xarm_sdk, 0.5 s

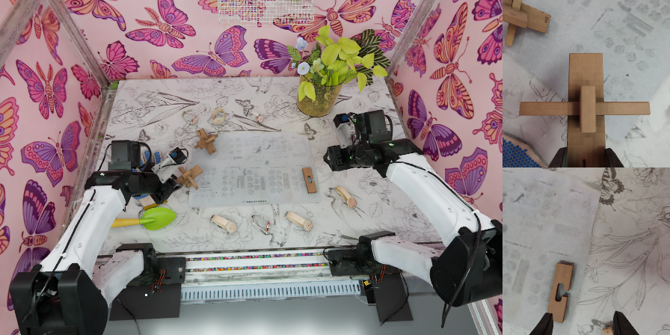R 279 -237 132, 49 21 -85, 27 -96 -9, 45. L 228 228 103, 39 -45 -80, -78 -62 -3, 27. Camera -130 30 825, 48 -3 -88, -4 -100 1
right.set_servo_cartesian([279.2, -236.8, 131.9, -174.2, -31.8, 12.5])
right.set_gripper_position(406)
left.set_servo_cartesian([228.1, 227.6, 102.8, -177.5, -36.6, -53.1])
left.set_gripper_position(246)

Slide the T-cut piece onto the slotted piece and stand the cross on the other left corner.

right.set_servo_cartesian([294.9, -241.4, 139.8, -179.6, -34.0, 14.7])
right.set_gripper_position(413)
left.set_servo_cartesian([221.1, 226.7, 86.5, -180.1, -35.5, -52.7])
left.set_gripper_position(132)
